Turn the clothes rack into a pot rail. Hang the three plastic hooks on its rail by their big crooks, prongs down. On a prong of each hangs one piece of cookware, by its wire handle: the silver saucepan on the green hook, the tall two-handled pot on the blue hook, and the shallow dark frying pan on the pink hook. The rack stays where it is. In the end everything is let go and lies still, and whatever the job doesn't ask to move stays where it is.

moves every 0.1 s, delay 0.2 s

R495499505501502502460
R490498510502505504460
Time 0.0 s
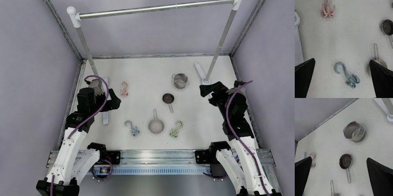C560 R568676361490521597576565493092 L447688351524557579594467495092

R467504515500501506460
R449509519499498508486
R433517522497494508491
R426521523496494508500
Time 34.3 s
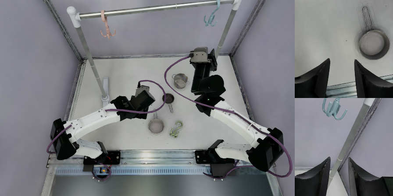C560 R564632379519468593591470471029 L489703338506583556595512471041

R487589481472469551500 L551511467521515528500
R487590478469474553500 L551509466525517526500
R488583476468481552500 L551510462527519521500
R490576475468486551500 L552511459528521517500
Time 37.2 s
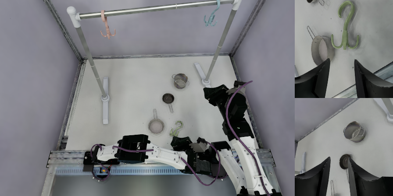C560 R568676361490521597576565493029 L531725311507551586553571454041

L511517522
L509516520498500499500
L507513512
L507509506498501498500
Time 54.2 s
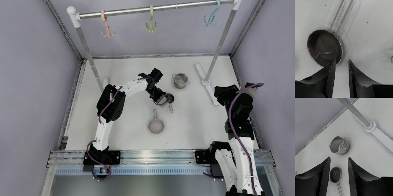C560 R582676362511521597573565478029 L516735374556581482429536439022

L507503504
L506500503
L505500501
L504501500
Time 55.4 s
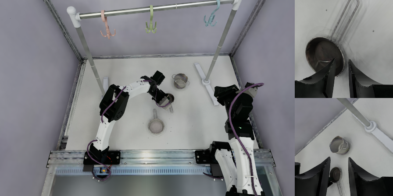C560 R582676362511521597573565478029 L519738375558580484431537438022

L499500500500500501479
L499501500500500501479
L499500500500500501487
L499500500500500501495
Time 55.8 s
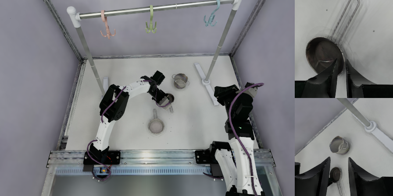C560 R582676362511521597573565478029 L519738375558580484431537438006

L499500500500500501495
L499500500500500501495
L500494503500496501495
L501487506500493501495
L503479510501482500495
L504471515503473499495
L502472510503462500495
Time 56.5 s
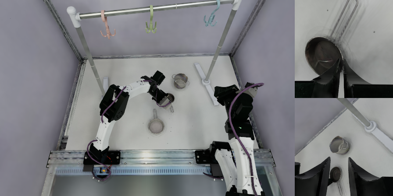C560 R582676362511521597573565478029 L519737374558580485433536435006

L499473505504454499495
L500475501504448498495
L503477502505444497495
L505478506506442497495
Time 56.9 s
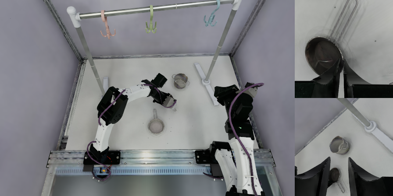C560 R582676362511522597573565478029 L518737371554584503457531415006

L505479508507441497495
L502480509507440497495
L500481508507440497495
L502481510508440497495
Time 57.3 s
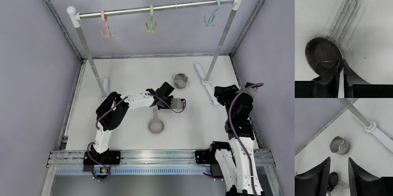C560 R582676362511522597573565478029 L520737366542586528499531405006

L505482512508441498495
L512484515509446497495
L513486516509450497495
L511490516508460497495
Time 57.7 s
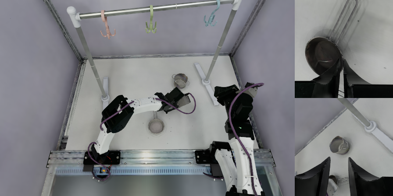C560 R582676362511522597573565478029 L524735365523585547544534417006

L509492517508469496495
L500497513507479498495
L495500511506487499495
L495497510506492500495
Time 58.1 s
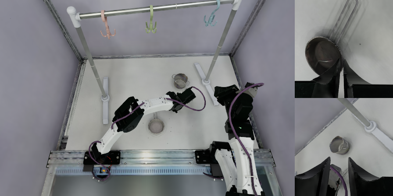C560 R582676362511522597573565478029 L529736367508583554567535435006

L498495510506495499495
L498494509506496500495
L498494509506496500495
L498494509505496500495
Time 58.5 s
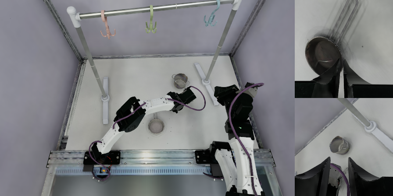C560 R582676362511522597573565478029 L529737367506583555570536438006

L499494509505497500495
L499494509505497500495
L499494508505498500495
L500494507504498499495
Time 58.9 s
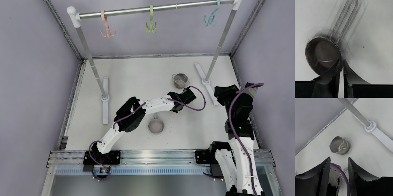C560 R582676362511522597573565478029 L528737368505583556571537440006

L502494506503499499495
L503495504
L503495503
L504496503
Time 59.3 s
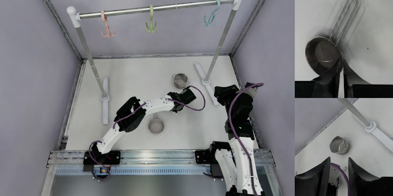C560 R582676362511522597573565478029 L527737369503581558571540442006

L503496502
L503497502
L502498501
hold
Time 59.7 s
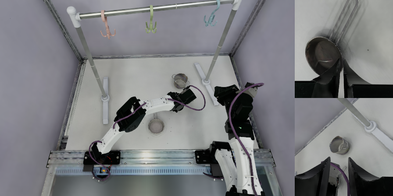C560 R582676362511522597573565478029 L528737369503581559571539442006

hold
hold
hold
L499500500500500500519
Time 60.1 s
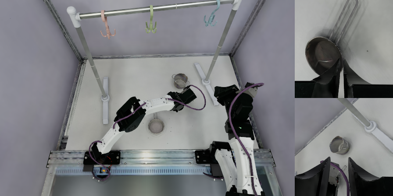C560 R582676362511522597573565478029 L528736369504580559572539442006

L499500500500500500519
L499500499500500500517
hold
hold
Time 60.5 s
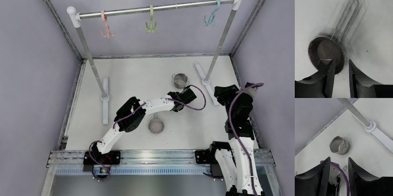C560 R582676362511522597573565478029 L528736370504580560572539442024

hold
hold
hold
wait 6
L498494494499500501500
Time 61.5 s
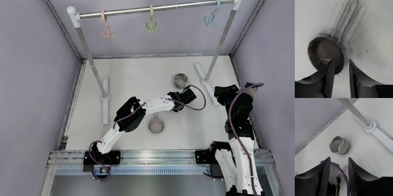C560 R582676362511522597573565478029 L528737369504580559572539442024

L496489488498501501500
L500480481495506500500
L505472473492510498500
L510466478487520493500
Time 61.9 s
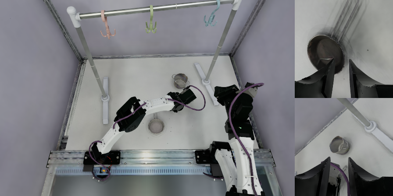C560 R582676362511522597573565478029 L527736368503581559571540442024

L513467484482528489500
L508471504481534485515
L503476521482537481515
L499487533486533481510
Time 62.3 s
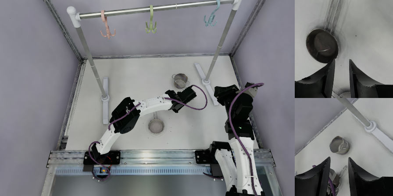C560 R582676362511522597573565478029 L531726364521586547562525425028

L501494535490530480500
L510504519494525484500
L517514506496521488500
L519518495497516492500
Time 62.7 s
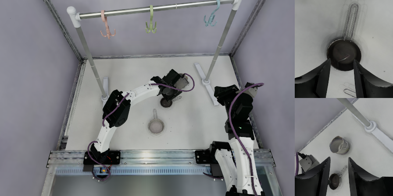C560 R582676362511522597573565478029 L524724379541585532549508413038

L516522492496512496500
L512521493496508498500
L510519494496507499500
L508515495497506499500
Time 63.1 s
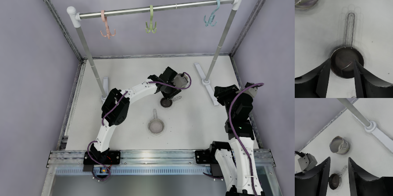C560 R582676362511522597573565478029 L527726379548583527541506409038

L508512495497506498500
L508511496497505498500
L508511495497505498500
L506511496497504499500
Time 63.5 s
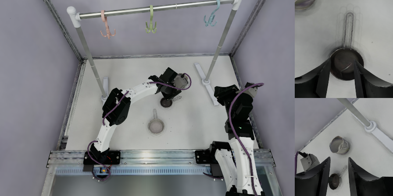C560 R582676362511522597573565478029 L528727379549583526540505409038

L504507497498503499500
L503502499
L502497500
L501496501
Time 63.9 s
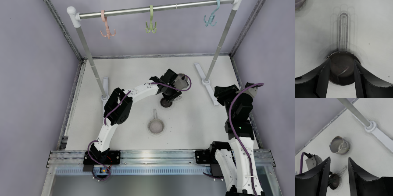C560 R582676362511522597573565478029 L529730377550584522537502407038

L500497501
L500497501
L500497501
L500497501
L500498501
L500498501
L500497501
L500498501
L500498501
L500498501
L500498501
L500498501
L500498501
L500498501
L504502503
L508506504500501499500
L513514506
L515525506
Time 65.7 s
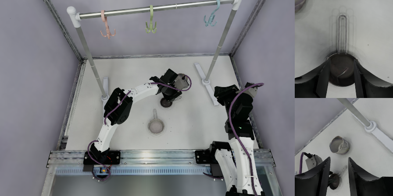C560 R582676362511522597573565478029 L530729378552582522536502407038

L515533504497501501500
L514534501497501502500
L512525499
L510516498
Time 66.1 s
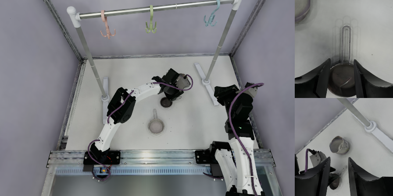C560 R582676362511522597573565478029 L533735381551583522536502407038

L508509498
L506507499
L505508499
L503510498
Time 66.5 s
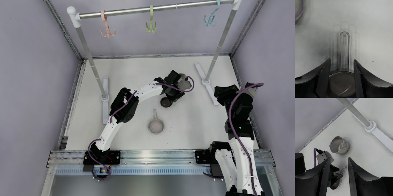C560 R582676362511522597573565478029 L535737381552583522536502407038

L503510497
L503509497
L502506497
L502501499
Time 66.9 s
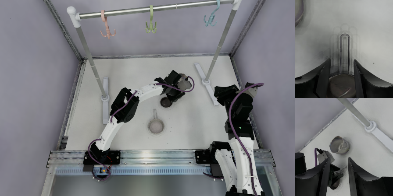C560 R582676362511522597573565478029 L536739381551583521535502406038

L501498500
L500498501
hold
hold
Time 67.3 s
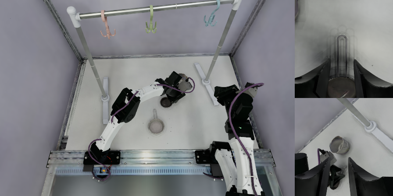C560 R582676362511522597573565478029 L536739380551583521536501407038

hold
L499499500499500500462
L499499500500500500462
L499499500500500500476
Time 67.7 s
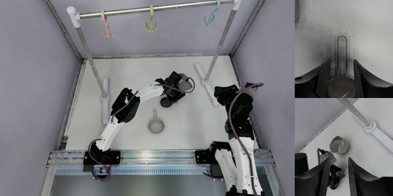C560 R582676362511522597573565478029 L536739380551583521536501407025

L499499500500500500486
L499499500500500500486
L499499500500500500486
L497493499499500501490
L495487498499500502490
L495469503503497501490
L495452509508495499490
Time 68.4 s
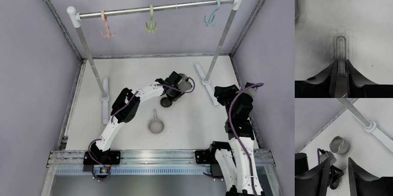C560 R582676362511522597573565478029 L536739380551584520536501407015

L483434508514491498490
L472416506520487496490
L457404498525483495490
L450403495528481494490
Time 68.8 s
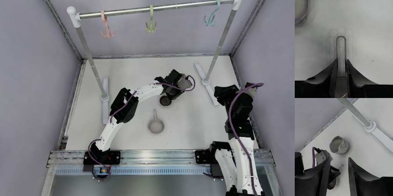C560 R582676362511522597573565478029 L532730381549583528540507409015

L447408493529478493490
L445415493529476493490
L443420494528474492490
L441421495527473491490
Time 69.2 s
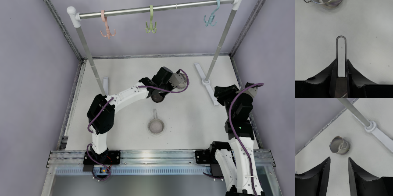C560 R582676362511522597573565478029 L517701376547569555555525420016

L440420495526472489490
L439420494525471488490
L438421492524470487490
L437423491522469486490
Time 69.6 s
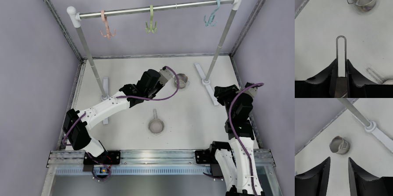C560 R582676362511522597573565478029 L501677372538549579573536442016

L437426490521469484490
L436428490519469483490
L436427489518469482490
L437425488516469481490
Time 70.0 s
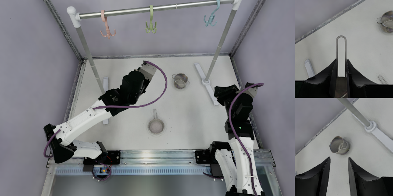C560 R582676362511522597573565478029 L485653367523525594589533470016

L442421488515472479490
L445422488514476478490
L454435496510481482490
L463447505507486485490
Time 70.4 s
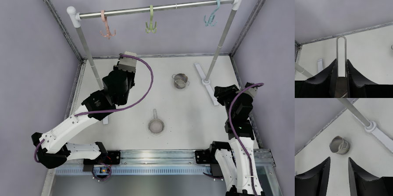C560 R582676362511522597573565478029 L470630364503507600599516496016

L474462519504489491490
L483478531500492497490
L493492536498495501490
L499499536497499502490
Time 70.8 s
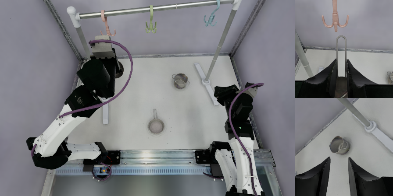C560 R582676362511522597573565478029 L459612367489497599599499511016

L501503531497501502490
L500502527
L499502523499501501490
L499502520
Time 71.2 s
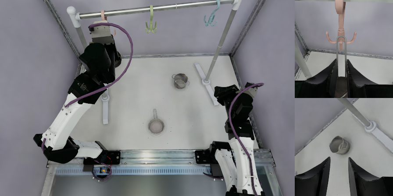C560 R582676362511522597573565478029 L458611377487499599599501513016

L500503515499500501490
L500501511
L500499506
L499499503
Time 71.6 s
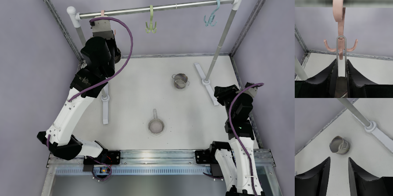C560 R582676362511522597573565478029 L457613382487500599599502513016

L499499502
L499500502
L499500502
L499500502
